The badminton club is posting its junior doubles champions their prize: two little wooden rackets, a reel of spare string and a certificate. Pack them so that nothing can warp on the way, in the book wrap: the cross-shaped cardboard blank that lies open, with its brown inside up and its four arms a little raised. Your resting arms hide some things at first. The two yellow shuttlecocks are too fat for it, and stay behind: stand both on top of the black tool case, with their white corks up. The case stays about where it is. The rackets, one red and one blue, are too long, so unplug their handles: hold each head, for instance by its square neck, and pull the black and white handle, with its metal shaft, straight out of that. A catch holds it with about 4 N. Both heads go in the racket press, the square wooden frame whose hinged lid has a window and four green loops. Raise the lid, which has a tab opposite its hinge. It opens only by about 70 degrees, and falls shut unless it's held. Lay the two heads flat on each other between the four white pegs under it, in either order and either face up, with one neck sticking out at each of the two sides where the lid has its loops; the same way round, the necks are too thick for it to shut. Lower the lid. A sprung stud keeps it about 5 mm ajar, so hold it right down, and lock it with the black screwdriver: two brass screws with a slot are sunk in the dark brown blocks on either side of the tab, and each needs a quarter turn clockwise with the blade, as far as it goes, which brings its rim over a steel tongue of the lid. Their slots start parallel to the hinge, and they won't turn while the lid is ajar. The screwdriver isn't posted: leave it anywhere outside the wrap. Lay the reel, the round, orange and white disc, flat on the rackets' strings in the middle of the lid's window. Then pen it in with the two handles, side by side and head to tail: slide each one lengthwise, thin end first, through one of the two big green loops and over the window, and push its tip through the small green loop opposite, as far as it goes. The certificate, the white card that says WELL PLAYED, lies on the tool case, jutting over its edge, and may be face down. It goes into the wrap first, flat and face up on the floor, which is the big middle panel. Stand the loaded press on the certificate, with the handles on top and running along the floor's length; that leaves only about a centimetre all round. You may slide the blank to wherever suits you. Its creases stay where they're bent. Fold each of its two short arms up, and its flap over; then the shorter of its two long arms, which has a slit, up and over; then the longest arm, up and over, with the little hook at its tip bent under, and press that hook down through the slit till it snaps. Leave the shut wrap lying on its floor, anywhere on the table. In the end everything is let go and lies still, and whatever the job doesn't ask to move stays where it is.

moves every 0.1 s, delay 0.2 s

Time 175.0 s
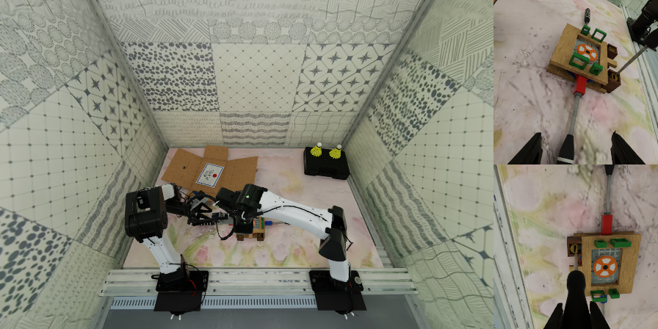C550 R499673316490599505503495600023 L463694334590543494511463408056

R500503500
R500503500
R500503500
R500503500
R500503501
R500503501
R500504500
R499506500
R500507500
R499508500
R500508500
R499506500
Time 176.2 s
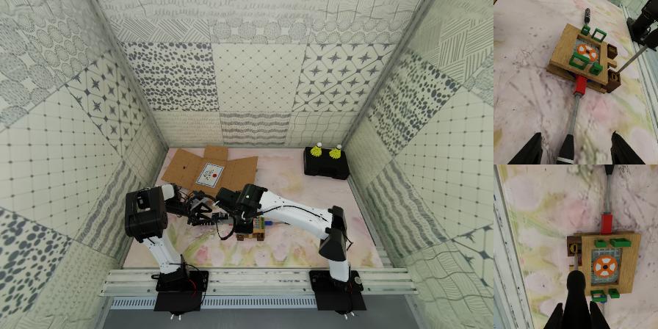C550 R499674315491599505503495600023 L463694334590543494511463408056

R499505500
R499504500
R500504500
R500504500
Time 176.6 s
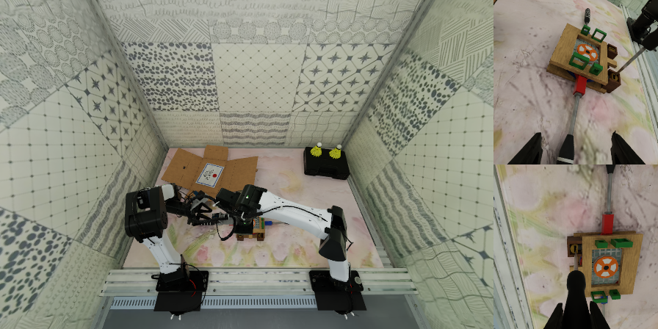C550 R499675316491599505503495600023 L463694334590543494511463408056

R500504500
hold
hold
hold
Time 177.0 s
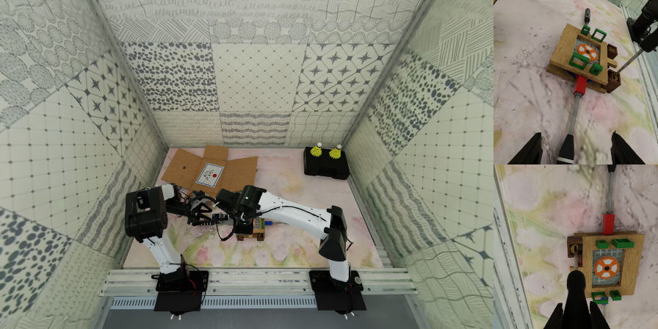C550 R499676316491599505503495600023 L463694334590543494511463408056

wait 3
R501500500
hold
R501500500
R501500500
R501501500
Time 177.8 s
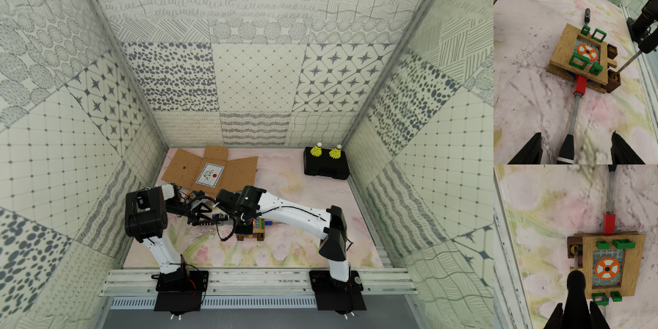C550 R499676315491599505503495600023 L463694334590543494511463408056

hold
hold
hold
hold
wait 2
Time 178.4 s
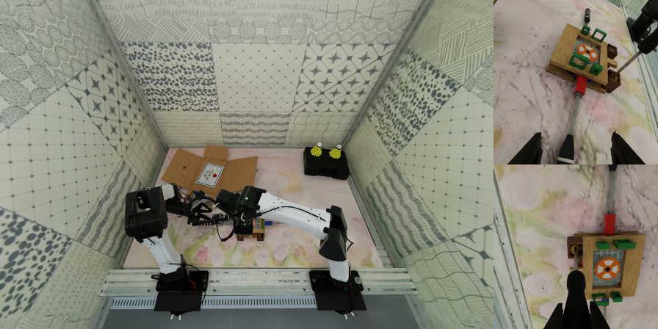C550 R499676315491599505503495600023 L463694334590543494511463408056

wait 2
R500501500500502500490
R500502500500503500490
R499502500499513500490
R498502500498522500490
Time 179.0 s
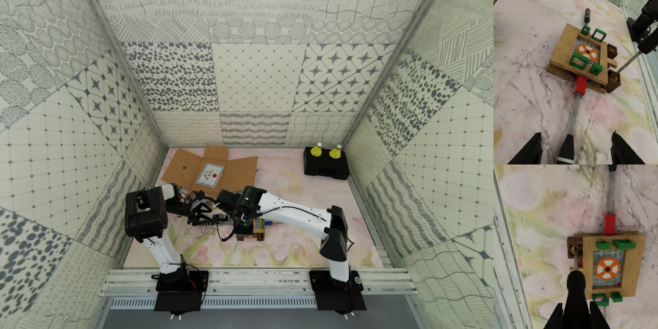C550 R499676315491599505503495600023 L463694334590543494511463408056

R498502500497533501490
R498502500497540501490
R497502500496544501490
R497502500496547501490
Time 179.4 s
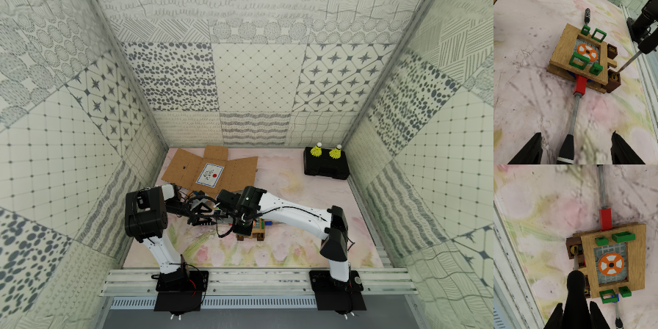C550 R499676315490599505528497596023 L463694334590543494511463408056

R497502500496548502490
R497502501496548502490
R497502501496548502490
R498502501496549502490
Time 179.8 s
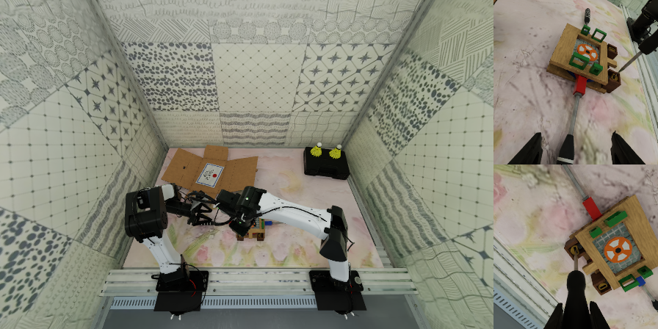C550 R499676315490599506566502575023 L463694334590543494511463408056

R498502501496549502490
R498502501495549502490
R498502501495549502490
R498502501496549502490
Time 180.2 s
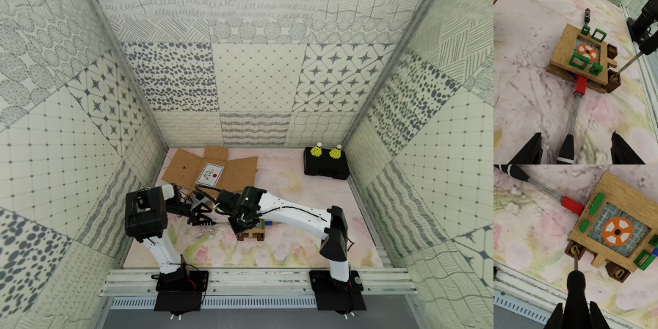C550 R499676315490599506592507538023 L463694334590543494511463408056

R498502501496549502490
R498502501496549502490
R498502502496541501490
R498502502497533501490
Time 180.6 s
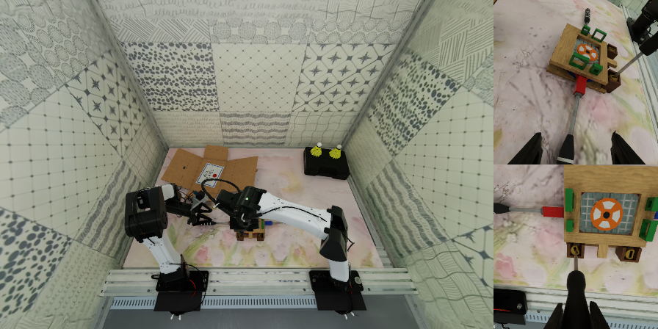C550 R499676315490599506599510492023 L463694334590543494511463408056

R498502501498522500490
R498502501499513500490
R498502502499507499490
R498502502500504499490
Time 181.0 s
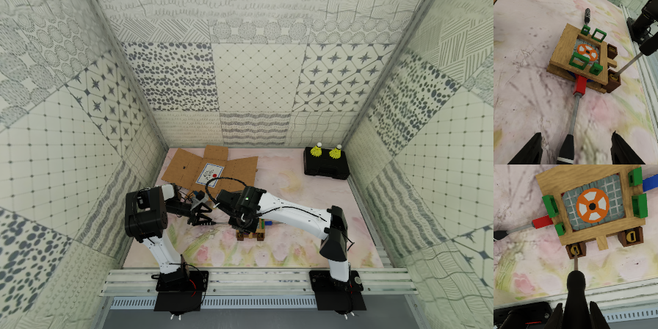C550 R498676315490599506594511468023 L463694334590543494511463408056

R498502502500503499490
R498502501500503499490
R498502501
R498502501
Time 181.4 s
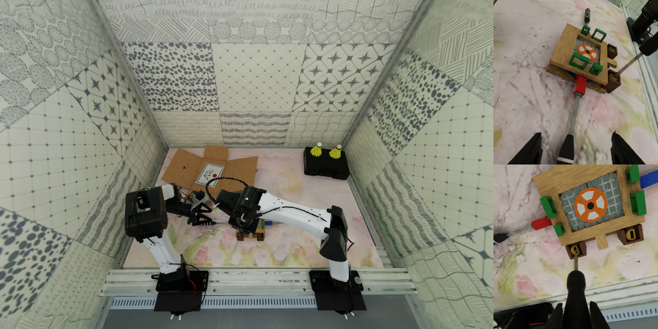C550 R498676315491599506593511466023 L463694334590543494511463408056

R499502501
R499502501
R499502501
hold
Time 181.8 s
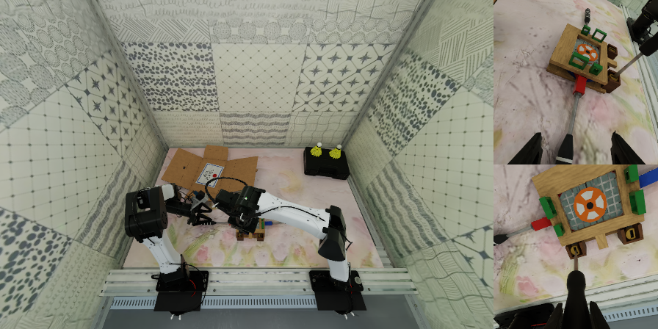C550 R498676315491599506593510464023 L463694334590543494511463408056

R499498501500497500490
R500495501500493500490
R500488501500492500490
R500482501500491500490
R505479500500492501490
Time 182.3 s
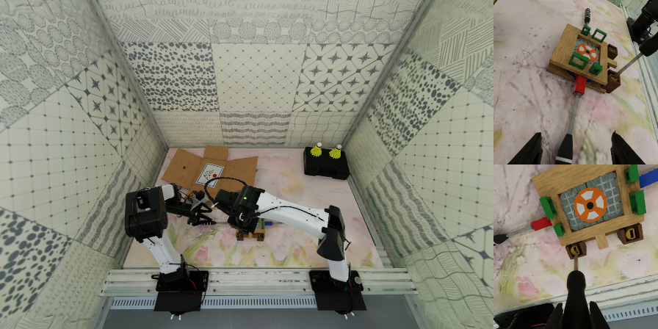C550 R498676315492600505593509466023 L463694334590543494511463408056

R510477498501493502490
R527472495501494503490
R544464493501495504490
R561457494502495506490
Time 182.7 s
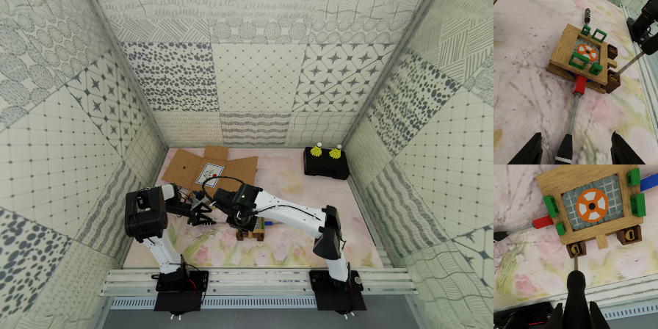C550 R498675315493600505595508469023 L463694334590543494511463408056

R568453499503496508490
R564465512507496516490
R557479521509496522490
R560495525511495523490 L497502501508504505493
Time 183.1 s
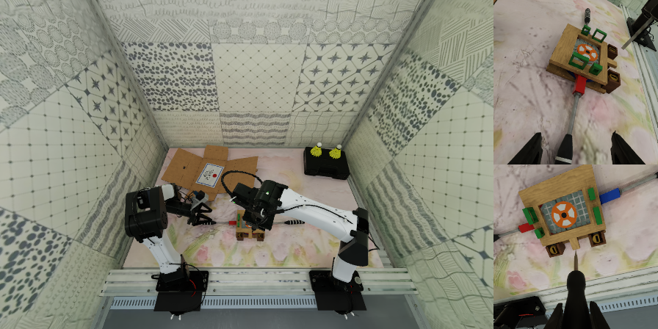C550 R517665316488599508593514467023 L463694334590543494511463408056

R559499527514493524490 L494503502516507510493
R560502526518491522490 L492503499524513517500
R559501526522489521490 L490503496528517522500
R557501527527488518490 L491506493523516521500
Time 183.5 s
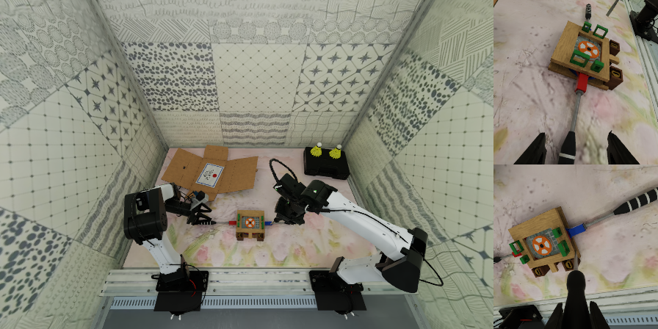C550 R543670324473595516587531461023 L462694335587550496510475404050

R556501529531486514490 L493509490517514517500
R556500531536485509490 L495511492509509511500
R556497533541484504490 L497511494504506507500
R558494535546483497490 L499509497502504504500
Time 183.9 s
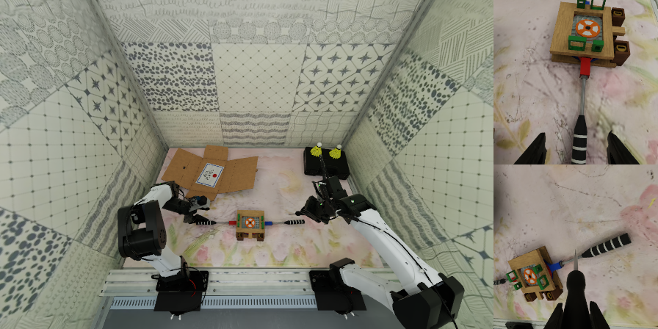C550 R569676333464586536580548463023 L459693334576565498500496400050

R559490538549483491490 L501507497501503502500
R559490537549483485490 L501506497
R560490536549484480490 L501506497
R560490534547486474490 L501505498
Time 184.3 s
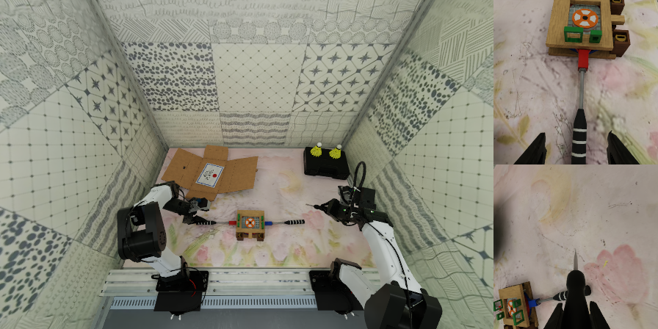C550 R593683341468572561580555477023 L459694333574567497499497400050

R561488533546488469490 L501503499
R562484534545490463490 L501502500
R565482535543493459490
R566479534541495454490
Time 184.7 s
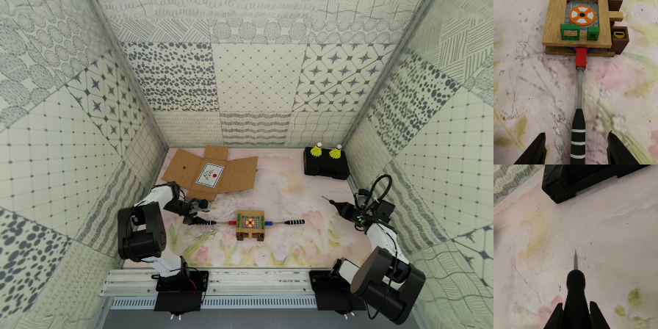C550 R615691348478556580589546492023 L459695333574568497497498400050

R567476534539497451490
R551487525529498459490
R535499517520497469490
R518501510514497477490
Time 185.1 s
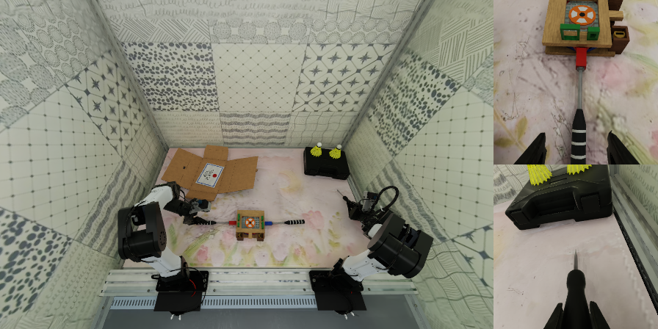C550 R635700356495540591598521496023 L459695333573568497497499400050

R510504505511497482490
R506504502507498486490
R503505499505498489490
R502502497503499492490
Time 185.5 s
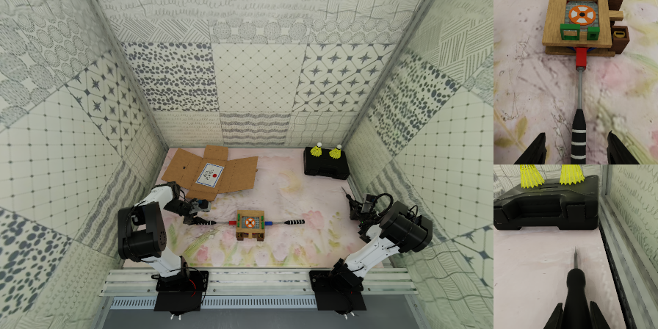C550 R638704360497531595600508500023 L459695333573568497497499400050

R501500497501499494490
R500499496500499495490
R500499496500500496490
R500499496500500496490
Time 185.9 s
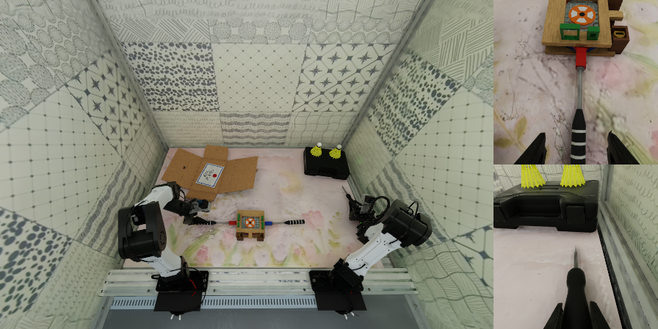C550 R639705360497529596600505501023 L459695333574568496497498400050

R500499496500500496490
R500499496500499497490
R500498497
R499498498
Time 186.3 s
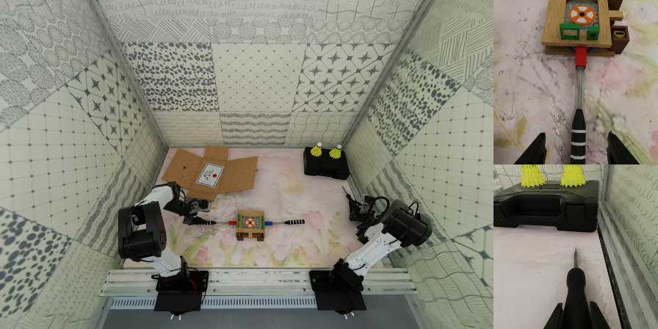C550 R639705360498529596600503501023 L459695333574568496497498400050

R499498499
R499499499
hold
hold
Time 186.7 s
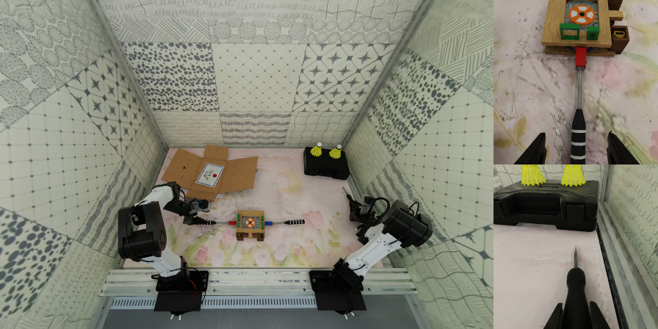C550 R639705359498529596600501501023 L459695333574568496497498400050

hold
R500499500500500500531
R499499500500500500531
R500497501501500499520
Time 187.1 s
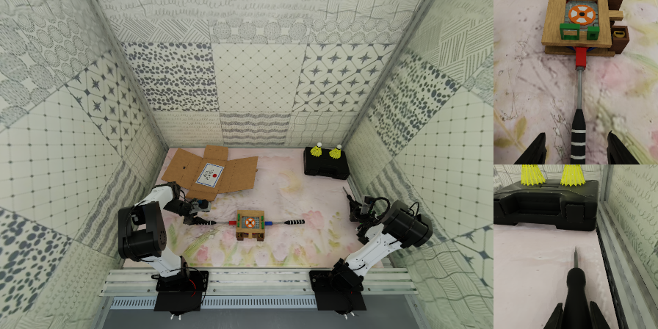C550 R639706359498530595600502501033 L459695333574568496497498400050

R501493503502500497500
R502493503503500497500
R501493503503500497500
R501493503502499498500
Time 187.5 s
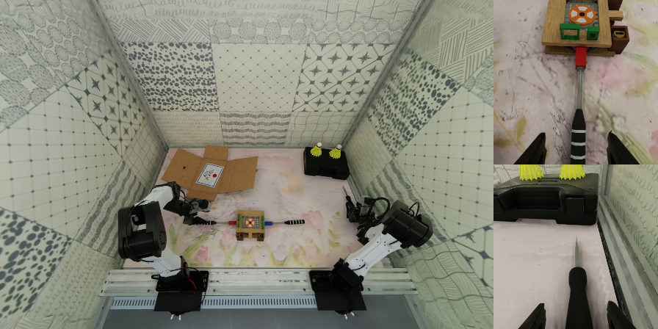C550 R639707358499531595600504500052 L459695333574568496497498400050

R500493502
R500484500
R499476497
R498463492
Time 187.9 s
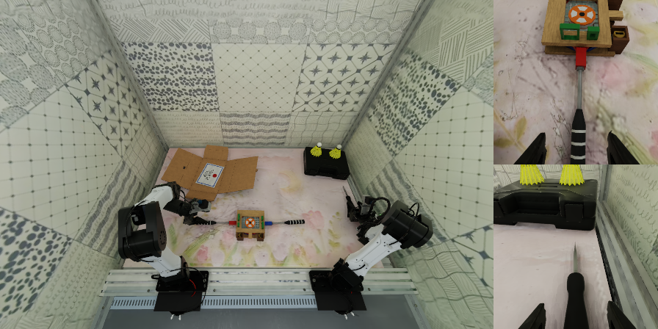C550 R640704359499529596600501500052 L459695333574568496497498400050

R497457486
R484462484495493501500
R472471485491486501500
R451493486485476500500
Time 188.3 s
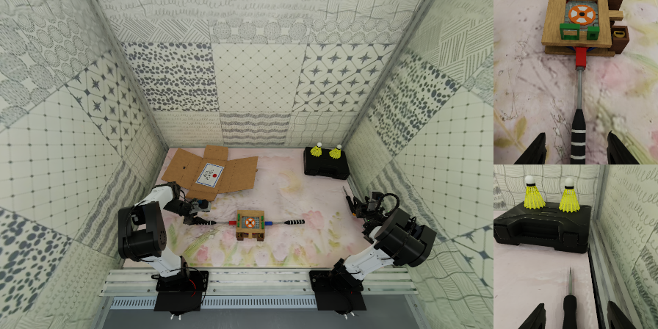C550 R640685356502524597600494499052 L459695333574568496497498400050

R436509483481469499500
R420524479478464499500
R410529475477460499500
R408528472479458498500
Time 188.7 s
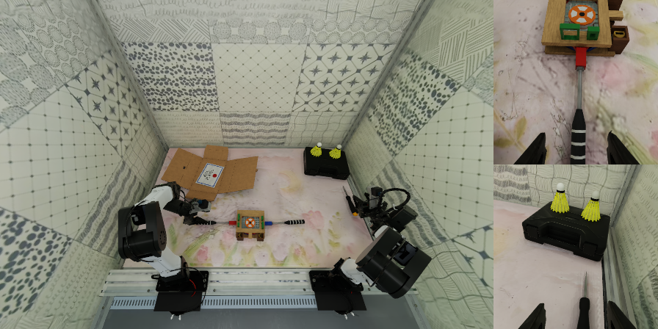C550 R627680353483537592596486523052 L459695333574568496497498400050

R409523469481457497500
R412518469484456496500
R415513469486456495500
R420509472489457494500
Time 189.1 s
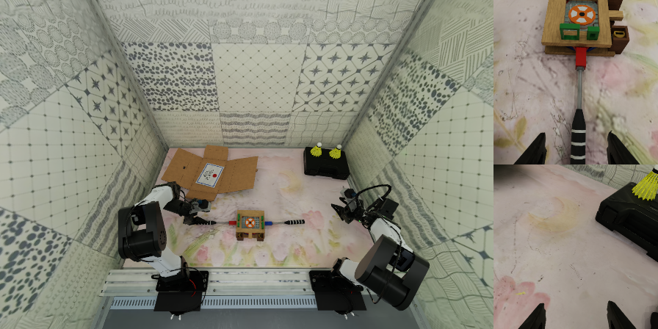C550 R600687347451554568576488564052 L459695333574568496497498400050

R423508474490457494500
R425513471488458495500
R428517468486459495500
R444518467486467497500
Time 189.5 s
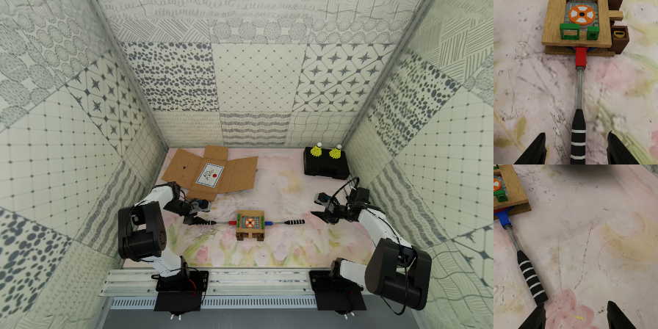C550 R574689342430562535535487593052 L459695333574568496497498400050

R460517469487475498500
R480511478490487499500
R491505486492493499500
R496501491494497500500
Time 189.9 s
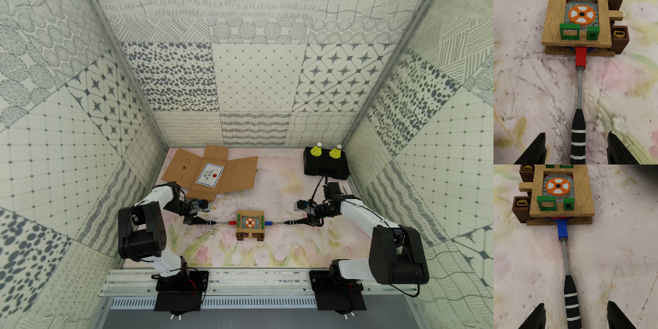C550 R558694334426567507505495600052 L459695333574568496497498400050

R498500493494498500500
R498501493494498501500
R497500493494498501500
R497500493494499501500
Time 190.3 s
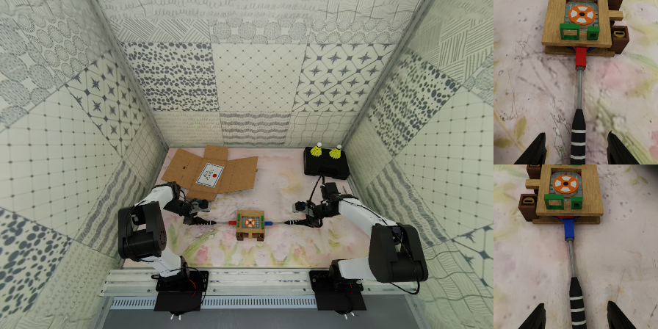C550 R558694333427568506504496600052 L459695333574568496497498400050

R498499494496499501500
R499499496
hold
hold
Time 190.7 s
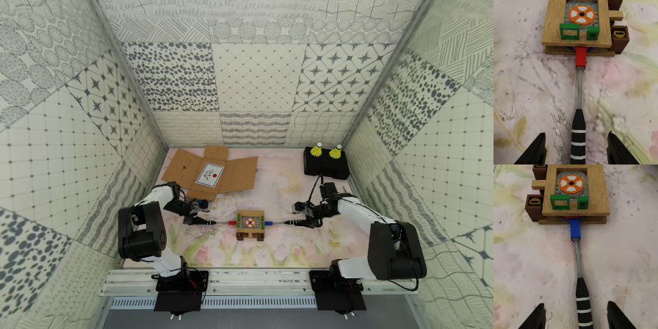C550 R557695332427568502502500600052 L459695333574568496497498400050

hold
R499499501
R499499501
R499499501
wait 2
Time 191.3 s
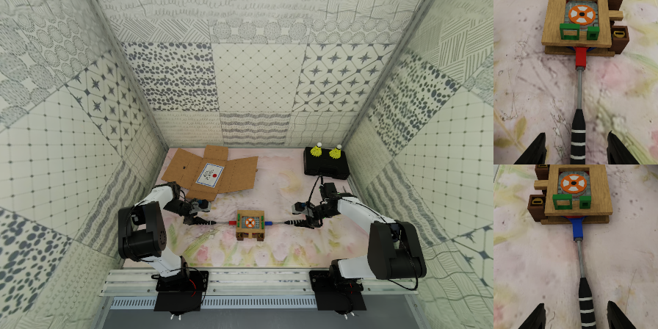C550 R557695331427568501502501600052 L459695333574568496497498400050

R503503503500500501486 L506501500500500501486
R507507504500499501486 L512503499500500502486
R516515507501497501493 L526507499501500504492
R524520509501495501500 L534508503503499506500
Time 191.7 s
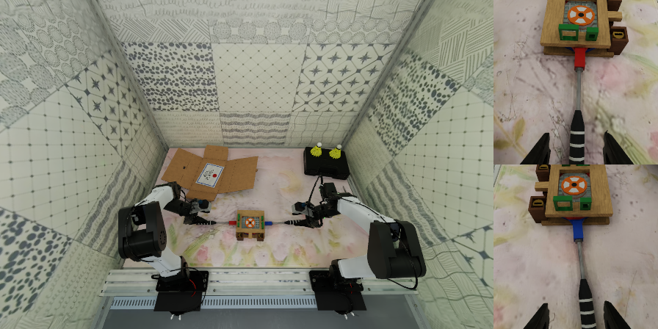C550 R557695331426567500501502600039 L461696332574567493495495400037

R525521508502494501500 L540508507506498507500
R522519504502492501500 L540508512507496508500
R514512499502493501500 L532508516507494508500
R508507497501495500500 L525506519507493507500
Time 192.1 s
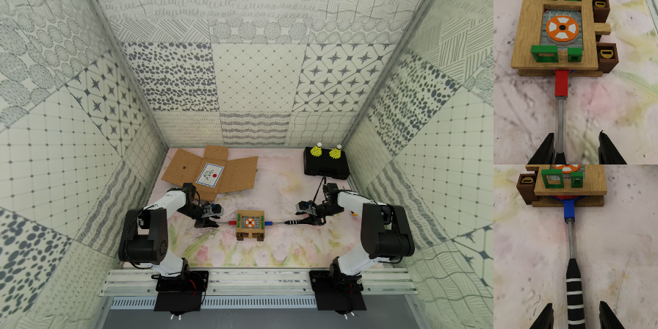C550 R565702336425566497498502600039 L475699327570570488490492401036

R502507494 L514505521508493505500
R499511494 L507504519508494504500
R498516494 L505506518508495503500
R497521494 L507510516508497502500
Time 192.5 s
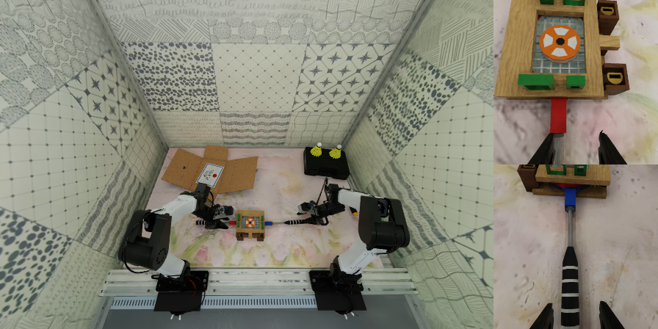C550 R566704337425566496494499600039 L482702328567574489493491401036

R497519493 L509513514507498501500
R497516493 L510516514507498501500
R498511494 L508514515507497501500
R499508493497501500500 L506515514506497502500
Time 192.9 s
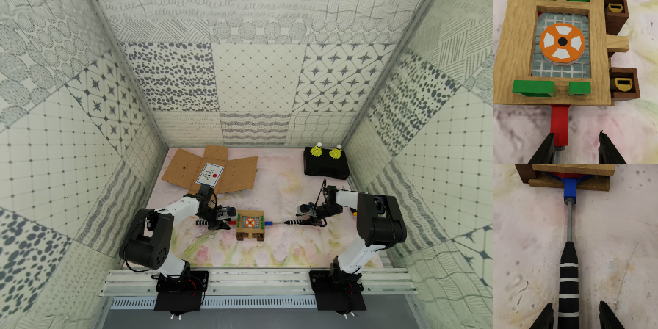C550 R565709337425566496493498600039 L485705328567573490494492400036

R499506492496501500500 L501514511505497504500
R498505491496501500500 L499514509504498504500
R499505491496501500500 L499508510505499504500
R499505491496501500500 L499502512506499502500
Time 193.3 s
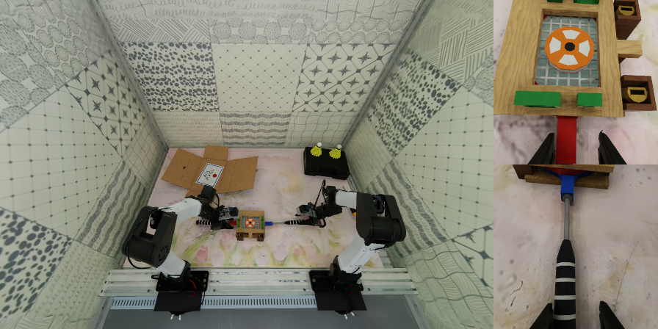C550 R565709337425566497493497600039 L487708328567574491495492400036

R499504493496501500500 L499501512506499502500
R499502496 L499500512506499501500
R499501498 L500500511505499501500
L500500508504499501500
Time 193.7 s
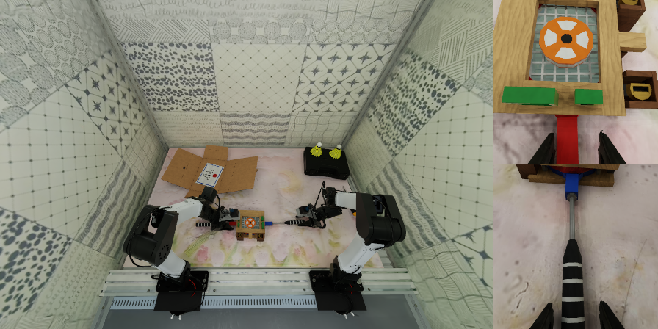C550 R565710335425566496494500600039 L486709329566575492495494400036

L500499506
L500499504
L500499502
L501498501
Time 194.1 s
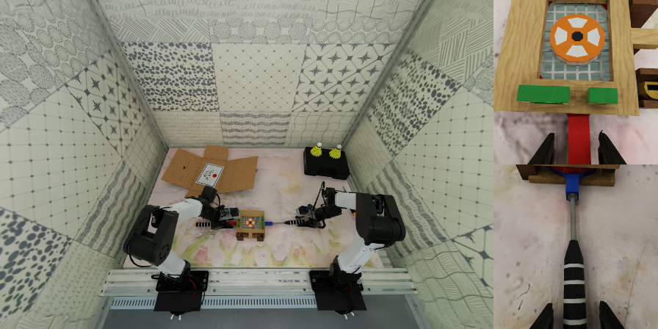C550 R565711335425566495494500600039 L486709331565576495496497400036

hold
hold
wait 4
R501500500500500500470 L500499500500500499471
R501500500500500500470 L500500499500500499471
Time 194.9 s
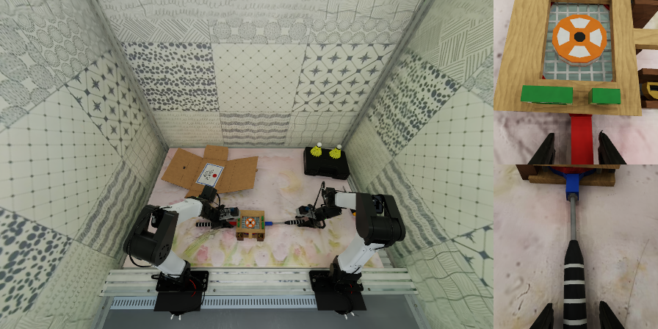C550 R565711335425566495494500600039 L486709331565576496496497400036

R500500500500500500485 L500500499500500500486
R500500500500500499492 L500500499500500500492
R501500500500500499492 L500500499500500499492
R501500500500500499492 L500500499500500500492
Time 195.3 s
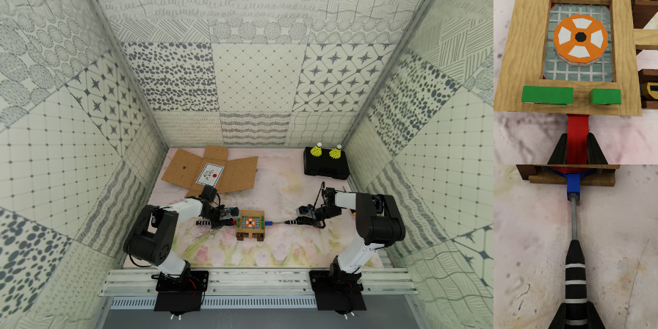C550 R565711335425566495494501600017 L486709331565576496496497400016

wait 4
R502499500
R504498500500500497490
R511497500501500497490
R516496501501500496490
R515496501501499496490
R517496503502499496490
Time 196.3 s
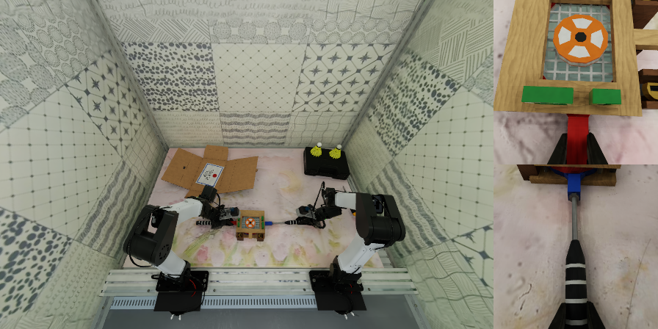C550 R566710334425566495495502600017 L486709331565576496496497400016

R517497504503499497490
R517498504503499498490
R516498504502499498490
R512499503
